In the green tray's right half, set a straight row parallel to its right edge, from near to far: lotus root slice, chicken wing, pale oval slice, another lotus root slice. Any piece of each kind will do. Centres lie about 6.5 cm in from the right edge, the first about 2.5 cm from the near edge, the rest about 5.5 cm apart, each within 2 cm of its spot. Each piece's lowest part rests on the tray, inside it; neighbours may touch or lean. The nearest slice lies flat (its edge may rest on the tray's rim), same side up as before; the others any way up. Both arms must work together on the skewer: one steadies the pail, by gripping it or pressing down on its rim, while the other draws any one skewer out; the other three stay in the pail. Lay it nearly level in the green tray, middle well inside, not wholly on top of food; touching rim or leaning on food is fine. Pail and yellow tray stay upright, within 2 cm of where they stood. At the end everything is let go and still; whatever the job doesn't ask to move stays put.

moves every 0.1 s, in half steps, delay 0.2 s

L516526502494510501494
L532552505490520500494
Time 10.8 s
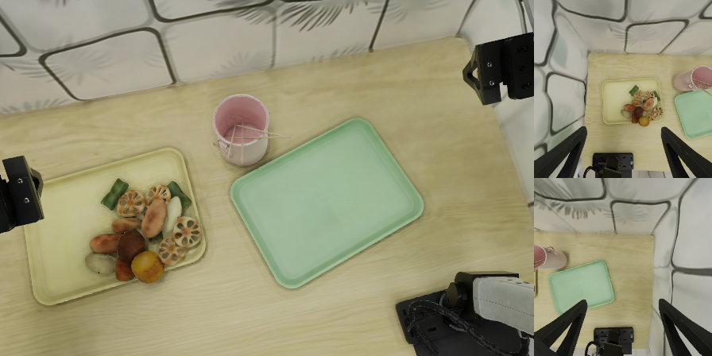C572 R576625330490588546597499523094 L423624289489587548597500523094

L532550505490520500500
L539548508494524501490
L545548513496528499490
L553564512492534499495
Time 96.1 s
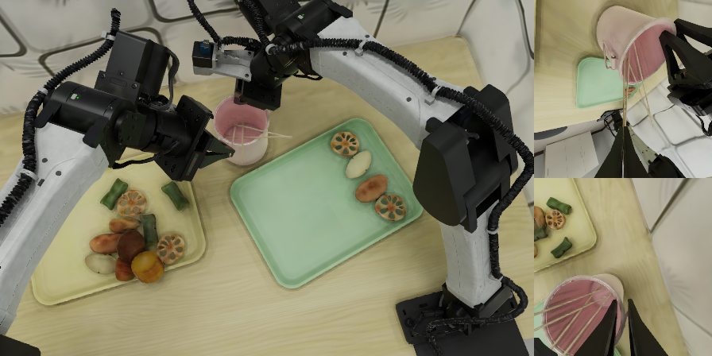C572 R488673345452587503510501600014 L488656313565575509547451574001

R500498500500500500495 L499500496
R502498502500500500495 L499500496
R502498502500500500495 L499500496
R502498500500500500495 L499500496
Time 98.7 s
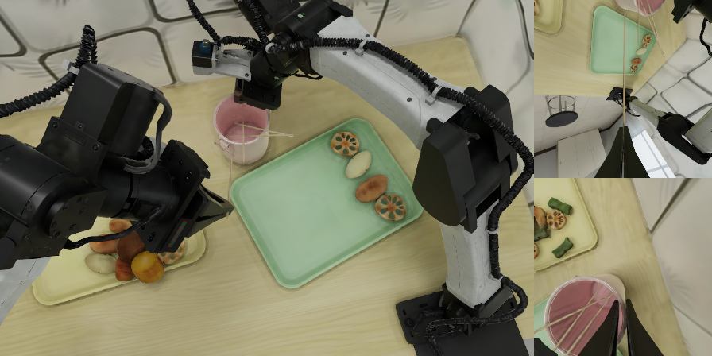C572 R488673344452588503510502600010 L489630282561579506555453569001

L508536477543512512500
L509532483545512511500
L512534488547512511500
L515536492547512511500
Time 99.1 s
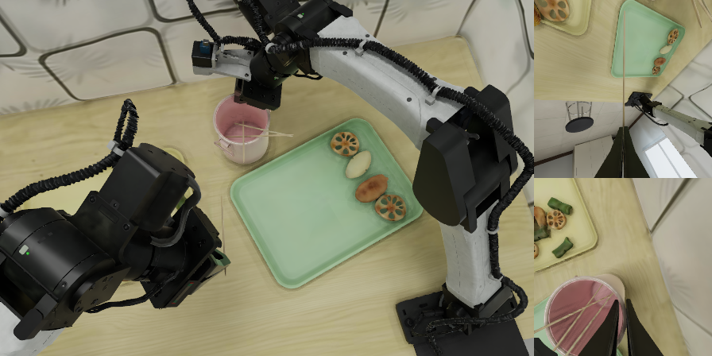C572 R488673344452588503510502600010 L488643269550586505567458562001

L518528501545512509500
L523530508547512509500
L529534510551514510500
L526518518544510505500
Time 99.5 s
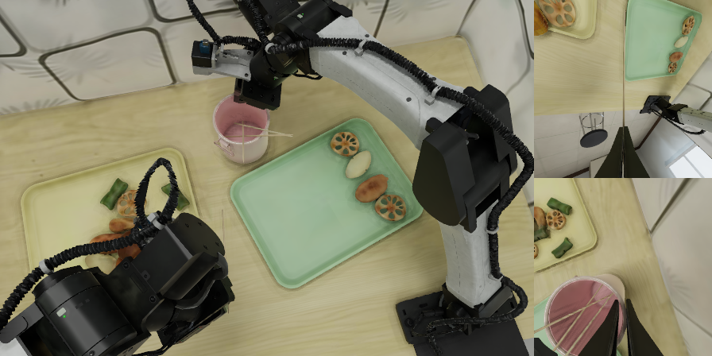C572 R488673345452588503510501600010 L488654260541591511577459548001

R500500498500500500518 L532516527546512505500
R500500498500500500518 L541516535550514505500
R500500498500500500510 L553528538553520510500
L560534545555522512500
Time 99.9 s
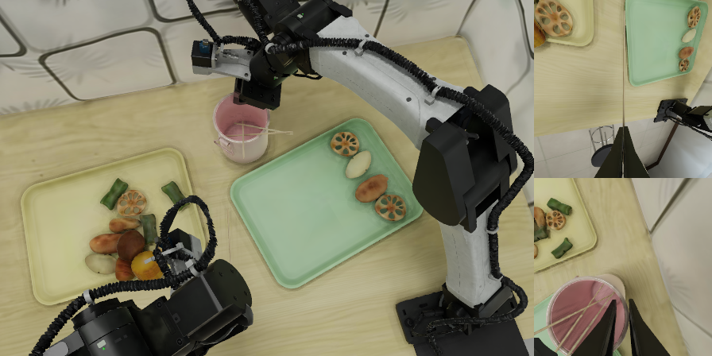C572 R488673345452587504510501600022 L490663257534592521585461535001

R503502496 L569534569557522513500
R503502496 L575528578557524511500
R511488496 L579516591555524508500
R517476494 L583508595554524506500
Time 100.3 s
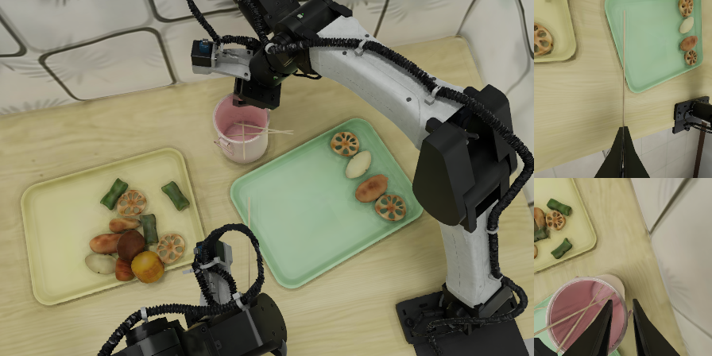C572 R488673345451587504510501600027 L496673259527590533593466515001

R519472495 L572496586546520503500
R524448491 L572498586544518501500
R527426492 L572500588543518496500
R527414494 L570502585539516496500
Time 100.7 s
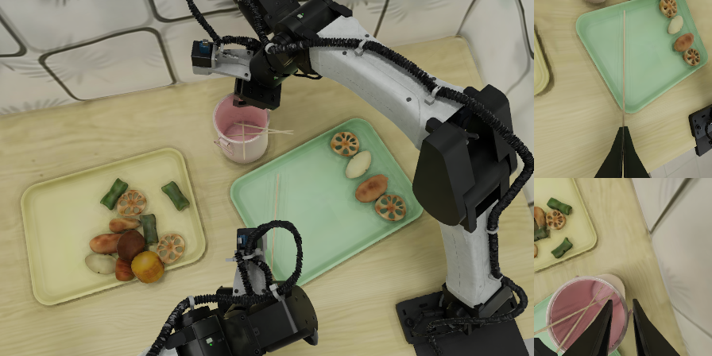C572 R488673345452588503509501600027 L503681267525586544597474497001

R527416492 L558512571533510493500
R528426486 L543516563527504492500
R527434484 L530518553522500489500
R525442483 L523514546520498491500
